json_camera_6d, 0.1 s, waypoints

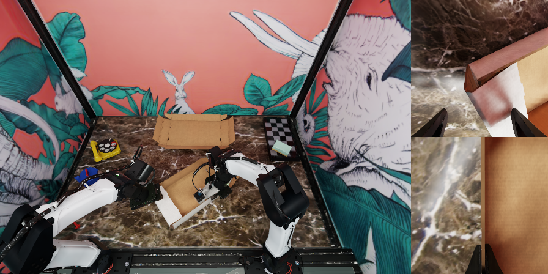R 30 253 869, -28 74 61, -59 -63 50, 3. L -215 255 843, 23 47 85, 93 -36 -5, 77. Camera 870, 0 -64 -77
{"right": {"position": [0.030, 0.253, 0.869], "rotation": [-0.755, 0.220, -0.618, -0.593, -0.632, 0.500], "gripper": 0.003}, "left": {"position": [-0.215, 0.255, 0.843], "rotation": [-0.287, -0.802, 0.523, 0.931, -0.362, -0.046], "gripper": 0.077}}

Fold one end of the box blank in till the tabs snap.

{"right": {"position": [0.029, 0.253, 0.869], "rotation": [-0.757, 0.223, -0.615, -0.593, -0.629, 0.502], "gripper": 0.000}, "left": {"position": [-0.220, 0.257, 0.844], "rotation": [-0.527, -0.745, 0.409, 0.838, -0.535, 0.106], "gripper": 0.073}}
